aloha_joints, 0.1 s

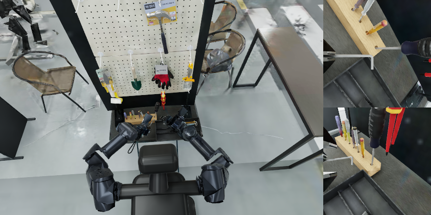R joints -23 -23 36 -95 -118 13 -56, 527 -45 217, 52 44 -73, -46 -58 -67, 37. L joints -38 28 -55 -89 57 55 23, 524 74 128, 55 -24 -80, -54 -83 -11, 4. Camera -159 -25 1448, 55 -1 -84, -6 -100 -3
[-0.661, 0.496, -0.957, -1.551, 1.000, 0.955, 0.394, 0.04, -0.410, -0.408, 0.620, -1.664, -2.060, 0.222, -0.986, 0.35]

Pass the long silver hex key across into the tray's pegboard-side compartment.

[-0.669, 0.517, -0.968, -1.629, 1.000, 0.981, 0.405, 0.00, -0.421, -0.400, 0.632, -1.671, -2.059, 0.238, -0.977, 0.36]
